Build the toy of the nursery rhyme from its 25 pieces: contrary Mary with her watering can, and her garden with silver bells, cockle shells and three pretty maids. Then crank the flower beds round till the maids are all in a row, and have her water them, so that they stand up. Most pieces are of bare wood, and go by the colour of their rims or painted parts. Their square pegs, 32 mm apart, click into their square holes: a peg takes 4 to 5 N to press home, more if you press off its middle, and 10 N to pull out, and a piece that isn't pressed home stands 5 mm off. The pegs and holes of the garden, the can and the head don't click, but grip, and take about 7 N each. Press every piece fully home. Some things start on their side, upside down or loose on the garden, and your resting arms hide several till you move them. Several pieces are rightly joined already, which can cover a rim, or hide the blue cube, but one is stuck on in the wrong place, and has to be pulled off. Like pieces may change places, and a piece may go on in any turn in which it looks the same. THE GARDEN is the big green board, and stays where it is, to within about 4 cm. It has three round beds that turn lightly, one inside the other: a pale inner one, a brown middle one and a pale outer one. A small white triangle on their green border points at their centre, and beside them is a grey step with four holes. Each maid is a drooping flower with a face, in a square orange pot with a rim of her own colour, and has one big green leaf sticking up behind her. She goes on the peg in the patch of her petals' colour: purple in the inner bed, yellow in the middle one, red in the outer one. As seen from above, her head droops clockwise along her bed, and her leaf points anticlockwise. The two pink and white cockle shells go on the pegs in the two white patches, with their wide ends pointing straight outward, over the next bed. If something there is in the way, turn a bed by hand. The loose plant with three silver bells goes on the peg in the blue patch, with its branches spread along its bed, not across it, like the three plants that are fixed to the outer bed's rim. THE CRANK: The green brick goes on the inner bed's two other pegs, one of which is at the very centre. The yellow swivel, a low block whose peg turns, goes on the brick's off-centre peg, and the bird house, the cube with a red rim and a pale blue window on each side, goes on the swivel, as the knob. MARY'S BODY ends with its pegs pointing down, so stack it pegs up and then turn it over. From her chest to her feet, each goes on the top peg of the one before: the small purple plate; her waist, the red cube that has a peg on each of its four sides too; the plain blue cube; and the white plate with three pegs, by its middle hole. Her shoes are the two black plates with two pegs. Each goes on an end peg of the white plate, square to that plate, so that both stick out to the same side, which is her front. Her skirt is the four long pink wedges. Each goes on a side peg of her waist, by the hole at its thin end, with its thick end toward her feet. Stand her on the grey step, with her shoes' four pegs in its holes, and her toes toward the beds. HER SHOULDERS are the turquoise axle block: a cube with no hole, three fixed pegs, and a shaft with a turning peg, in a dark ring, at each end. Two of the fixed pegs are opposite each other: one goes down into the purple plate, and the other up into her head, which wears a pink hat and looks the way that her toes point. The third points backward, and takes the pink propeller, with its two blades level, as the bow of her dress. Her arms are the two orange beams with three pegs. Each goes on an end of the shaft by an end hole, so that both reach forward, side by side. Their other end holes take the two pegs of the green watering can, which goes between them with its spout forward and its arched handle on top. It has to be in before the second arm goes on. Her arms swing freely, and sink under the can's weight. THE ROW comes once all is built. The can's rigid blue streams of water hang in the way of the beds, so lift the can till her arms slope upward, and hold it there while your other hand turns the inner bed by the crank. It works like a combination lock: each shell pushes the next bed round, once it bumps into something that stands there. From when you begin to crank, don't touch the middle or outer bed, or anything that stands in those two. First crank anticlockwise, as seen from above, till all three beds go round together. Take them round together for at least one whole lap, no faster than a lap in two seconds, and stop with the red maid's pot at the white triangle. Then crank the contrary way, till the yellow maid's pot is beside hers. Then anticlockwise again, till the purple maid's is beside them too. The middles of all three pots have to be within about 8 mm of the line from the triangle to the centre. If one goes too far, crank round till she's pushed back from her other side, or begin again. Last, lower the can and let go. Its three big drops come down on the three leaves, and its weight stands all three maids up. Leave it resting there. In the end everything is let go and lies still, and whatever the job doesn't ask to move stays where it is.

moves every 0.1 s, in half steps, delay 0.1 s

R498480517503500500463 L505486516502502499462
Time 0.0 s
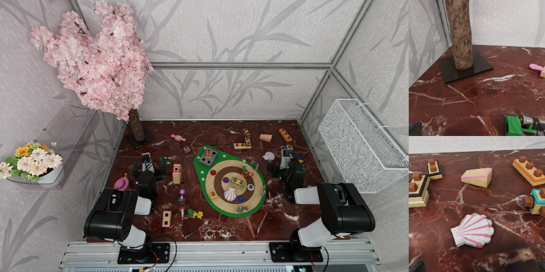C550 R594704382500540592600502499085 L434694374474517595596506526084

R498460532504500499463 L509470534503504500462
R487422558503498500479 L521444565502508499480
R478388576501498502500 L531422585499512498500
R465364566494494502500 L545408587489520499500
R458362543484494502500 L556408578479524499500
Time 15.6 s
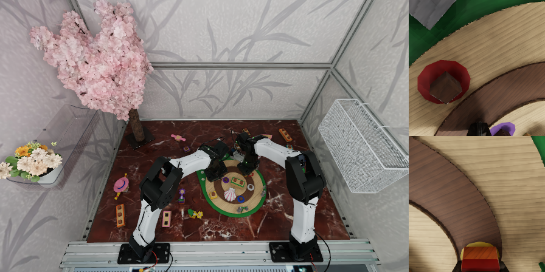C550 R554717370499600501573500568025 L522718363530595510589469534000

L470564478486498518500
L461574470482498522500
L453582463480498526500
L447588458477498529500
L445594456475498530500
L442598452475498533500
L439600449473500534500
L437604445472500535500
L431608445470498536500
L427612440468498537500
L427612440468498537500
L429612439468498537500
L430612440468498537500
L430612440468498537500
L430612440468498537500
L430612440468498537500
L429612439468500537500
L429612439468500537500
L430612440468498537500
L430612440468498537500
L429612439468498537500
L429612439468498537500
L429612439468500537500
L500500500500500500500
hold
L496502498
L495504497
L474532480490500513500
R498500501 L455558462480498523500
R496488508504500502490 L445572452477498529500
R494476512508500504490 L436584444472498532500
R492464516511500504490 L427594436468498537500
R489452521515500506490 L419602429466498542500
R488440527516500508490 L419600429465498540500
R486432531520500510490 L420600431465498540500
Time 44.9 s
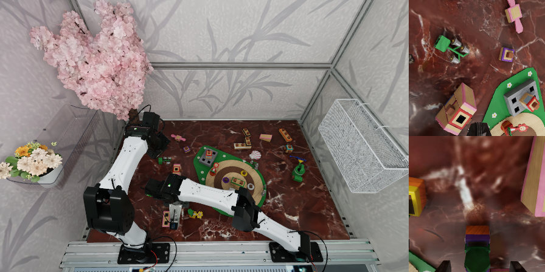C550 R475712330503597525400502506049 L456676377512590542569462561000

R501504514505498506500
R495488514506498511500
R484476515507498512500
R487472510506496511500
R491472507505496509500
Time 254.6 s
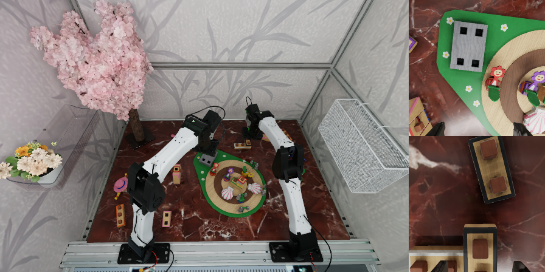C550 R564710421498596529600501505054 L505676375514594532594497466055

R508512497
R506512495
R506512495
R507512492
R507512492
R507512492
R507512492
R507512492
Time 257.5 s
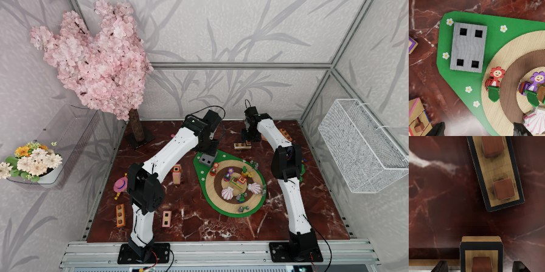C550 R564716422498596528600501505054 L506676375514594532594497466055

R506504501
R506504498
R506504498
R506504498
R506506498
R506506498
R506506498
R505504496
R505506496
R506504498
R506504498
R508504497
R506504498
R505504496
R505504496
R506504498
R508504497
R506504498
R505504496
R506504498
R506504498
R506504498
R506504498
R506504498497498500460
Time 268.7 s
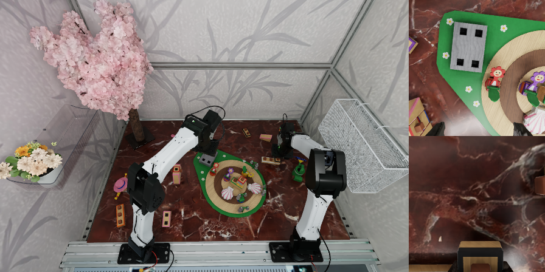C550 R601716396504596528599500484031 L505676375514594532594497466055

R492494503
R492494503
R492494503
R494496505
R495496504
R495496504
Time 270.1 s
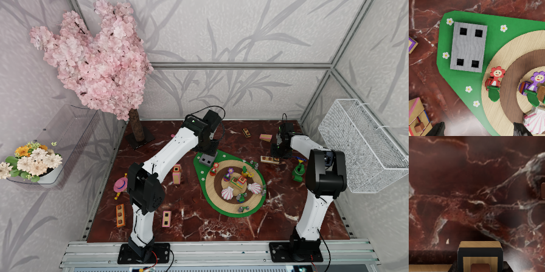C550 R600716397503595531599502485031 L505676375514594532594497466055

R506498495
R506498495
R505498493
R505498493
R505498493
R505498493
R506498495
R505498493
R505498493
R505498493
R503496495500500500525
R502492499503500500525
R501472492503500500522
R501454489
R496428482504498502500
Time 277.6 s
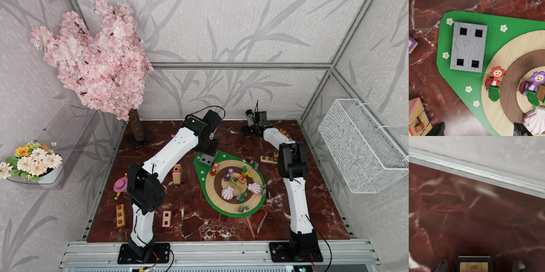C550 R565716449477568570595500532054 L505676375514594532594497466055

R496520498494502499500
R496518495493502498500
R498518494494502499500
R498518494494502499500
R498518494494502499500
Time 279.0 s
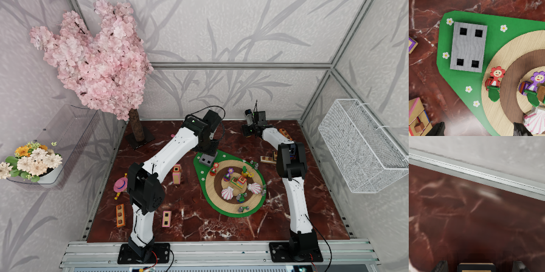C550 R564717449476568569595500532054 L505676375514594532594497466055

R499512496
R500512497
R500512497
R500512497
R500512497
R500512497
R500512497
R500512497
R500512497
R500512497
R500510497
R499508498
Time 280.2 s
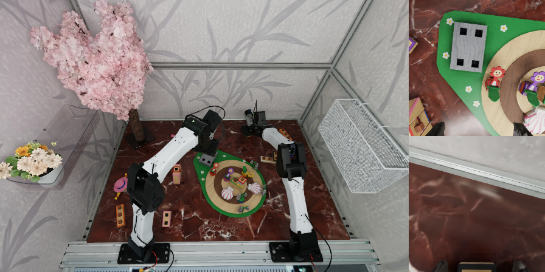C550 R564718449477569568595500532054 L505676375514594532594497466055

R499504498497502500460
R497502500498502501460
R499500498498502501463
R499502498500502500470
R500500500500502500470
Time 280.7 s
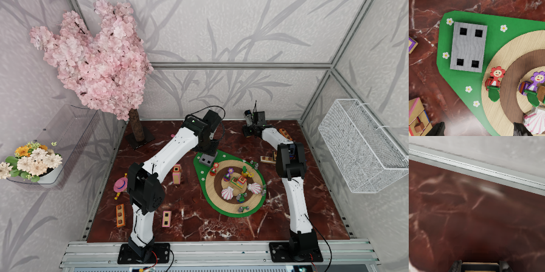C550 R564718449477569568595500532030 L505676375514594532594497466055

R500502500500500500470
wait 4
R501478502
R502456503
R507416489503504500490
R513384477504510502490
R522366444501518502490
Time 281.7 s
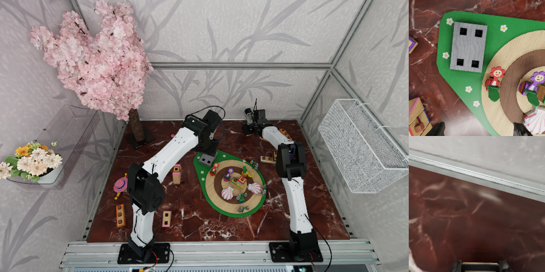C550 R564715448477571567595501531030 L505676375514594532594497466055

R530336425507524502490
R537336405510530503490
R543354393510534503490
R549398381507536502490
R552432375507538502490
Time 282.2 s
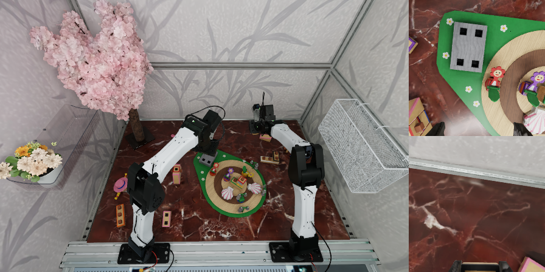C550 R571692430488571569599501516030 L505676375514594532594497466055

R555468373507540502490
R555482376510540503490
R552504391512538503490
R547518405516536500490
R536528436517528502490
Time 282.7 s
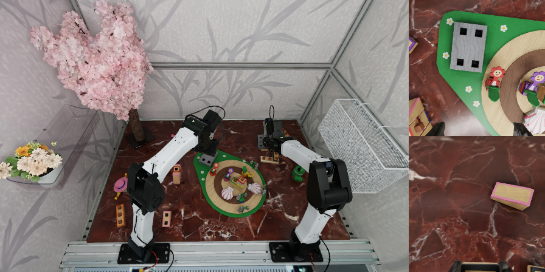C550 R581699401505574567600499493030 L505676375514594532594497466055

R526534459517522502490
R516518488517516502490
R510504503517512502490
R504484512517506502490
R505484509513504500490
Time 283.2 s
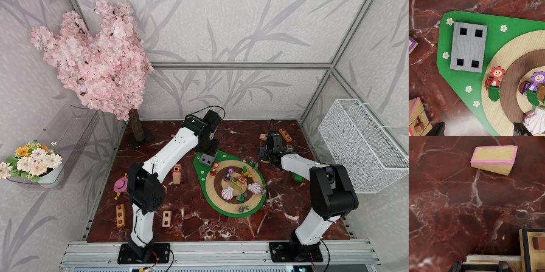C550 R583705397509572569599500487030 L505676375514594532594497466055

R507492502507502499490
R506496498
R508498497
R506498495
R506498495
R506498495
R506498495
R506498495
R506498495
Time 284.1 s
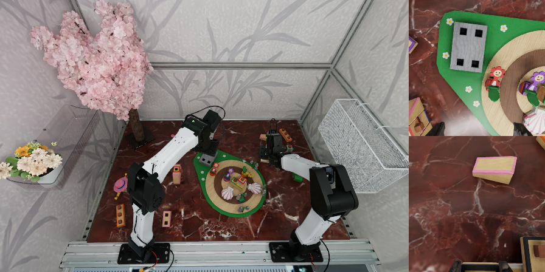C550 R583704398509570570599501486030 L505676375514594532594497466055

R506496498
R504492499
R504490502
R503490500
R503490500
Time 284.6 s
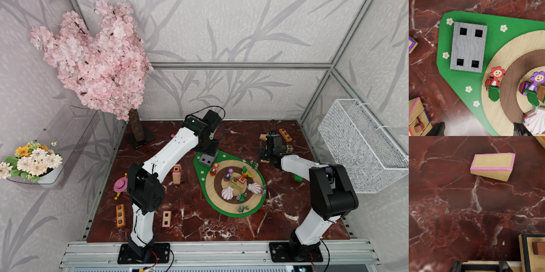C550 R583705398510570571599500486030 L505676375514594532594497466055

R503490500
R503490500
R503490500
R502490499
R503490500
R500490500
R500490500
R500490500
R503490500
R503490500
R501490502
R503494526503502500490
R507496551506502501490
R507504558506502501490
R508514555
R504514528
R498508514
R497498510
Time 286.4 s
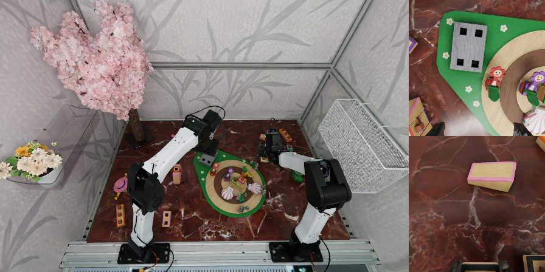C550 R584707404511569571599501484030 L505676375514594532594497466055

R499498508
R498500507
R499502506
R499502506
R499502506
R499502506
R499502506
R498502504
R498502504
R498502504
R498502504
R498502504
R498502504
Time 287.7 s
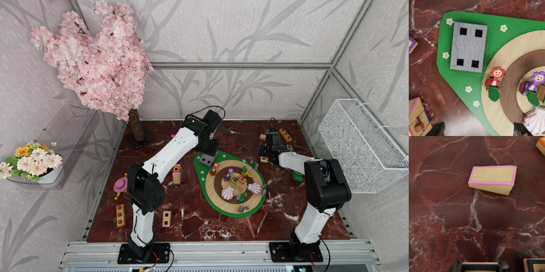C550 R584707404511569572599501484030 L505676375514594532594497466055

R498500504
R498498504
R498496504
R500496503
hold
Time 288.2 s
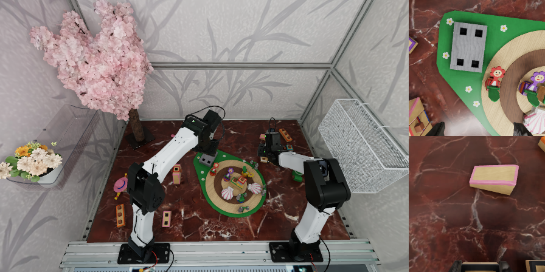C550 R584707405510569572599501485030 L505676375514594532594497466055

hold
R501504502
R503510500499500498490
R503514500
R502516499
R502512499
R502508499
R502506496
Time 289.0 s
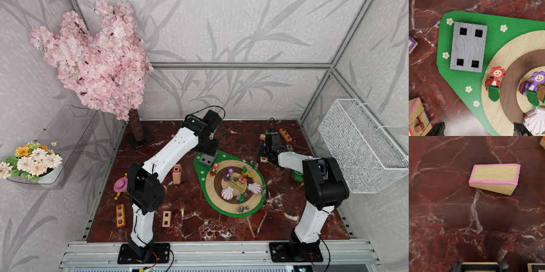C550 R584709405510569572599501485030 L505676375514594532594497466055

R502506496
R501506494
R501506494
R501506494
R501506494
R501506494
R501506494
R501506494
R501506494
R501506494
R501506494
R501506494
R502506496
R500504497
hold
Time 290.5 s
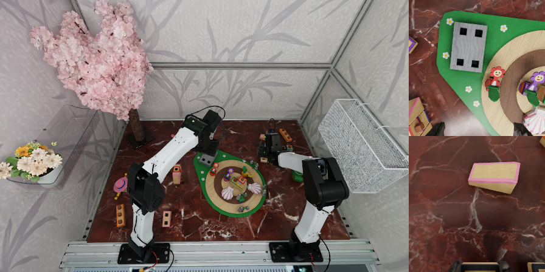C550 R584709405510569572599501485031 L505676375514594532594497466055

hold
R499504498
R499506498
R499508498
R499508498
R500508500
R500506500
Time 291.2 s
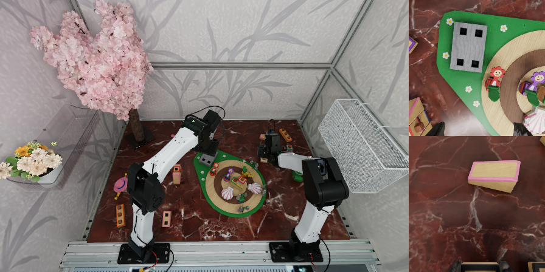C550 R585710404510569572599501485031 L505676375514594532594497466055

R500504500
hold
hold
R502504499
hold
R502504499
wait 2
R502508499
R501510502
R501510502
R501508502
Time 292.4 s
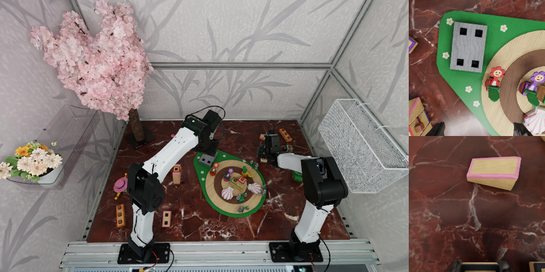C550 R585712404511569571599500485031 L505676375514594532594497466055

R500506500
R500506500
R500506500
R500506500
hold
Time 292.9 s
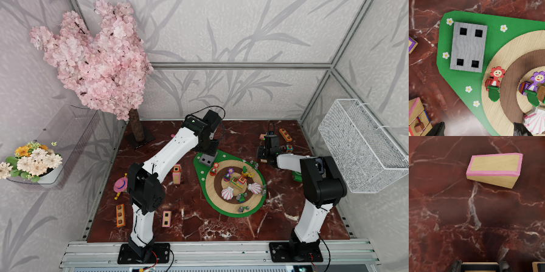C550 R585713405511569572599500485031 L505676375514594532594497466055

hold
R500504500
R500504500
R500504500
hold
R500504500
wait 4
R500504500
R500506500
R502526486490500500490
R502544473483500501490
R502564458473500498490
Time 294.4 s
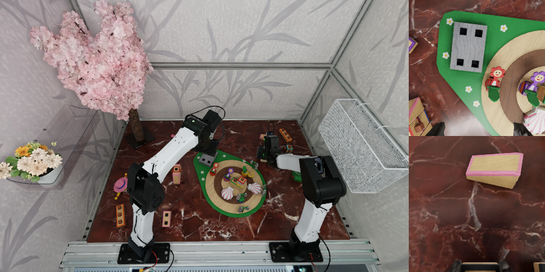C550 R585714405511569572599500485031 L505676375514594532594497466055

R503580442466500499490
R505598425458498498490
R507616408448498498490
R505614409449498497490
R506612411449498497490
R503584436463498498490
R502554460476498499490
R501530476486500501490
R499508493496500501490
R500510490493500501490
R500508490
R501508492
R500510490
R500510490
R500510490
R500510490
R500510490
R500508490
R500508490
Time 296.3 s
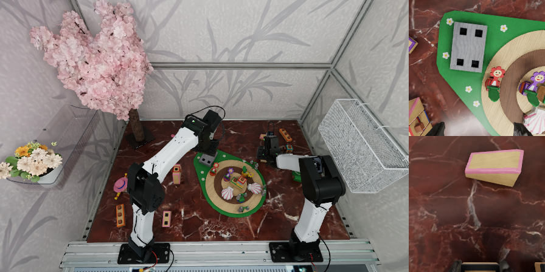C550 R585714405511569571599500484031 L505676375514594532594497466055

R499508493
R499508493
R499508493
R499508493
R499508493
R499508493
R499508493
R499508493
R499506493
R498508494
R498508494
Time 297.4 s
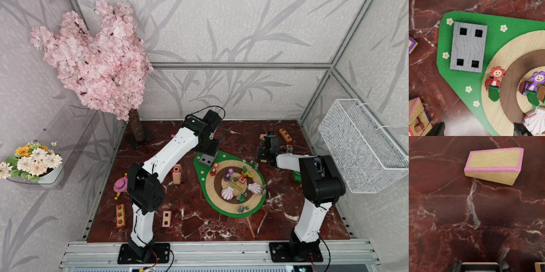C550 R585714405511570570599500484031 L505676375514594532594497466055

R498506494
R499506493
R499506493
R499506493
R498506494
R498506494
R500504497500500500490 L482502486494496502500
R503502500 L462504474490494503500
R503502500500500500525 L428510447481488508500
R500500500500500500525 L400512424475484510500
R496486485501500502523 L388504405473480508500
R493458478507500502500 L387502395472480507500
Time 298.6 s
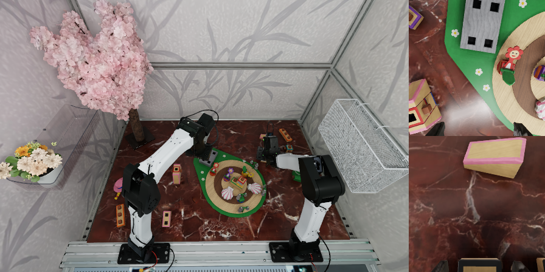C550 R585716403511572568599500484054 L493680367508597521596498472055

R498434461507502502500 L395510389469480506500
R502412450508504501500 L400520385467480506500
R520376467512506503500 L406530380465480507500
R540346486518510504500 L412536375465478507500
R552346502519512505500 L422544375465478507500
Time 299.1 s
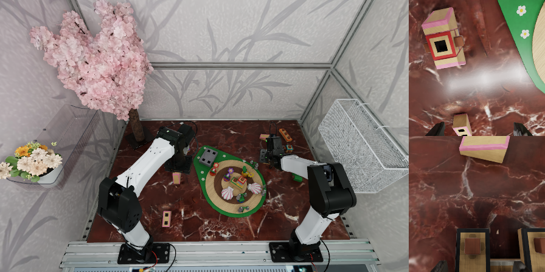C550 R588704393512575565598499482055 L472686345501600501599499487055

R557352511519512505500 L428552376465478504500
R541380514518506504500 L441564386468480505500
R527406509515502503500 L451574396471482502500
R512436509516500500500 L469574422480486500500
R503448513517500499500 L482572445489488499500
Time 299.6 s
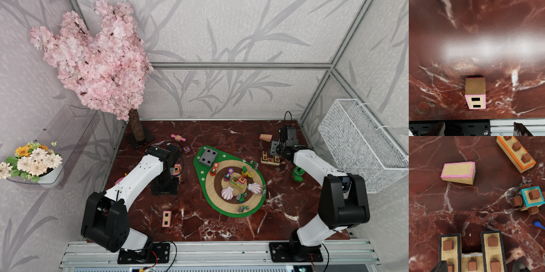C550 R595694392515576563597501476055 L461700325498598481600501497055

R499446518520498500500 L495556471496490498500
R499444521522498498500 L499542486500492497500
R500442523523500500500 L502520496502496499500
R500442523523498500500 L499508496
R501442524523500500500 L497502492
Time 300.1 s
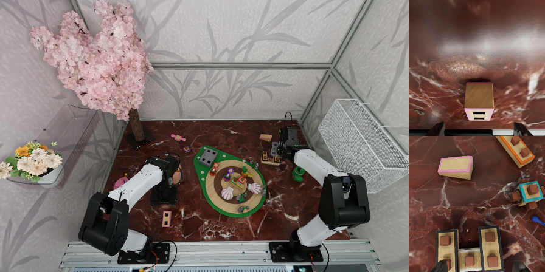C550 R595694392515577562597501476055 L461707323500598481600500499055

R500442523523498500500 L496502488
R499442524524498499500 L496500488
R500442526524498499500 L495500487
R500440526524500499500 L495500487
R501440524524500499500 L495500487
R500440526524500499500 L495500487
R501440524524500499500 L495500487
R501440524524500499500 L495500487
R501440524524500499500 L495500487
R501440524524500499500 L495500487
R501440524524500499500 L496500488
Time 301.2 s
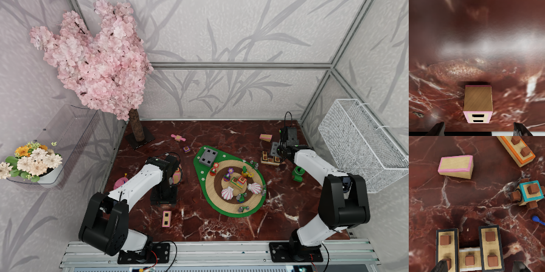C550 R595694392514576563597501477055 L461707323500598481600500500055

R503444523523500500500 L495498491
R503452523520500500500 L498498494
R501470517514500499500 L498498497
R501482514509500498500
R501484512507500499500
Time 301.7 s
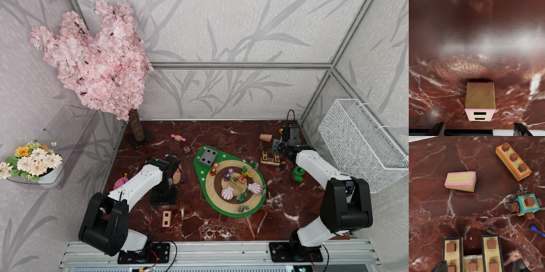C550 R595689394514572568597503477055 L461707322499598480600501500055

R501486512506500498500
R500486510506500498500
R500486510506500498500
R503486510507500499500
R503486510507502499500
R503486510507500499500
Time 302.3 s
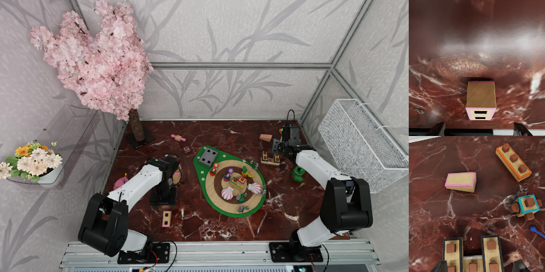C550 R595689394514572568597503477055 L460707322499598480600501500055

R500488510
R500488510
R500488510 L502516496
R502488509 L502532493
R502488509 L502546493
R500488510 L507550502504502499500
R500488510 L509546508508502497500
R502488509 L511544511508502497500
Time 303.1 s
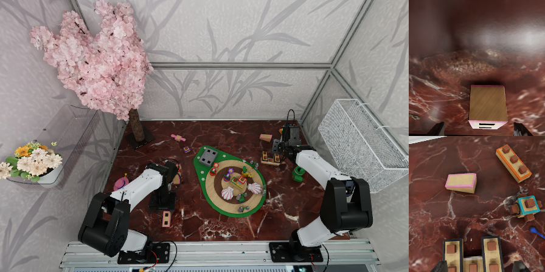C550 R595689394514572568597503477055 L459714318499597478600502500055

R500488510 L511536511506502498500
R500488510 L513530513
R500488510 L511520514
R502488509 L510514513
R500488510 L509510508
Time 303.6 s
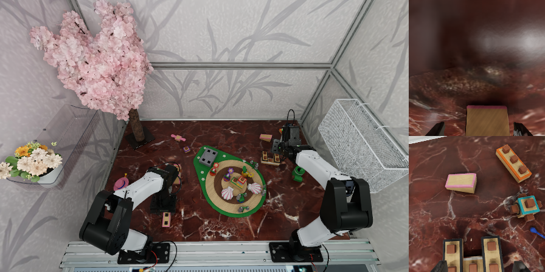C550 R595688394514572568597503477055 L459718319499598479600501500055

R501490507 L508510507
R501490507 L507510505
R501490507 L508508507
R499492506 L507508505
R499492506 L507508505
R501492504 L507508505
R502492506 L507508505
R502492506 L507508505
R499492506 L507508505
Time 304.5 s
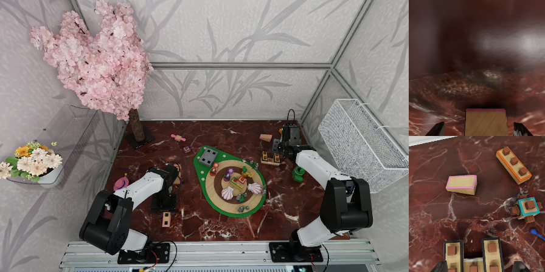C550 R595688394514571569597503477055 L460718319499598480600501500055

R499492506 L507506505
R501492504 L505504503
R502492506
R501492504
R501492504
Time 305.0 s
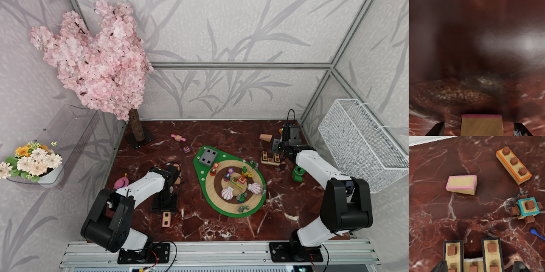C550 R595688394514571569597503477055 L460719319499598480600501500055

R501492504
R499492506
R501492504
R501492504
R501492504
R501494504
R501494504
R501494504
R501494504 L500500500500500500460
R501494504 L500500500500500500460
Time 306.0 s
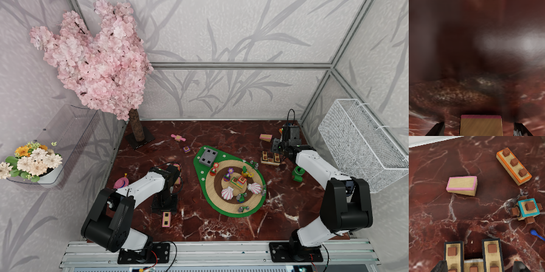C550 R595688395514570570597503478055 L461719319499598480600501500034

R500494503 L500500500500500500463
R501496502 L498500501500500500469
R501496502 L498500501500500500469
R501496502 L498500501500500500469
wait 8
L501476502
L501452502
L521422511508508484490
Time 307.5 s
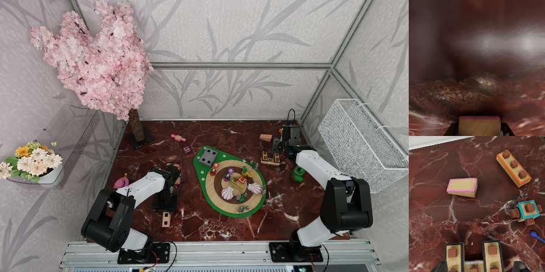C550 R595687395514570570597503478055 L461716320499598480600500499031

L539402520515516470490
L559408527524526456490
L573424532528534448490
R482502504504492505500 L583442534530542444490
R465504507507484509500 L590448546536546442490
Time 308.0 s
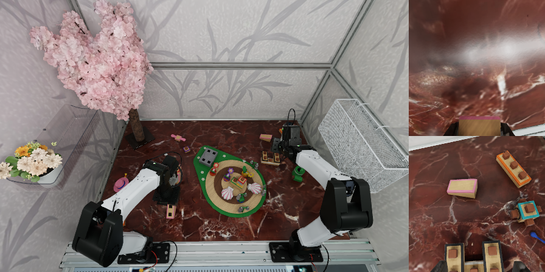C550 R595687395514570570597503478055 L470704325519598490597479485031

R433504509515468519500 L594444558543548438490
R408510509520456525500 L597438566552548436490
R386514498523442530500 L597430566557548437490
R368506494528434532500 L595424566560550437490
R358494481532428531500 L590420559563550441490
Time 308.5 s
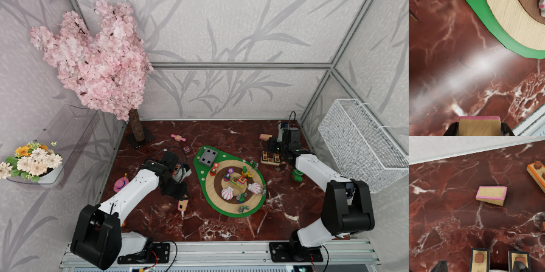C550 R581687396486559579598519504055 L486697334551586502575456451031

R355478474536424533500 L586418555566550441490
R360470457538422529500 L581416548567550443490
R364466447539422528500 L576414539570552443490
R369466427541420524500 L570412531572552446490
R372464415543420522500 L565408525573552448490
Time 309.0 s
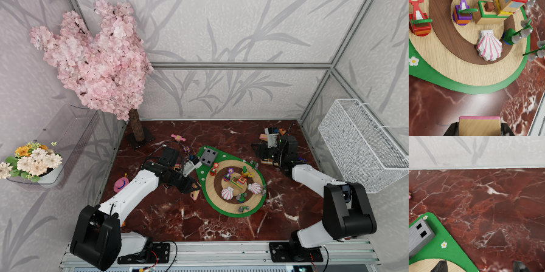C550 R559682389444536575583528548055 L498688340575566509545459421031

R380466399543420519500 L559404520576550448490
R387464388542420518500 L555402512576550448490
R397468375544418517500 L547408504574548452490
R403470367544420514500 L539410498574546455490
R410478357544420511500 L531418494568540460490
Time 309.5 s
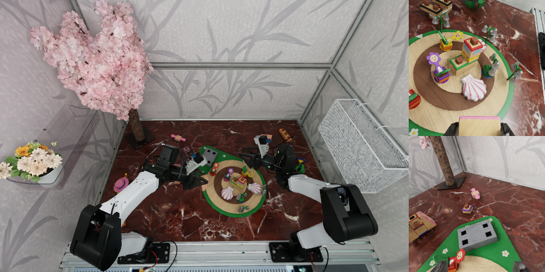C550 R540676371413512549550518585055 L506677342590543506515483403031

R414484349543420509500 L524426489560534463490
R421490354542426508500 L517436489549528469490
R424496361539432508500 L513444490541522475490
R425504386532444505500 L509452495531516481490
R427514410522456503500 L506460498523510487490
